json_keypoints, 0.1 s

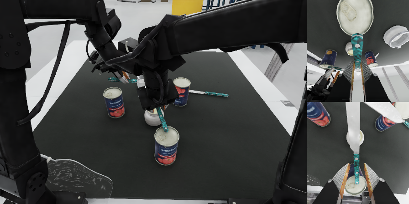R 248 -2 150, 33 -5 -94, 30 -94 16, 34. L 368 118 178, 4 -39 -92, 99 -9 9, 12. Camera -123 -1 491, 76 3 -65, 4 -100 0
{"right": {"points": [209.0, 4.1, 263.3, 239.9, 23.1, 145.8, 256.2, -27.4, 154.2]}, "left": {"points": [362.5, 164.9, 288.8, 383.6, 116.5, 179.9, 351.9, 119.4, 177.1]}}

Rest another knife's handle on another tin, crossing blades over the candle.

{"right": {"points": [206.2, 1.8, 274.4, 235.9, 19.4, 156.3, 251.5, -31.2, 164.9]}, "left": {"points": [362.5, 164.9, 288.8, 377.7, 117.1, 179.3, 357.8, 118.9, 177.6]}}
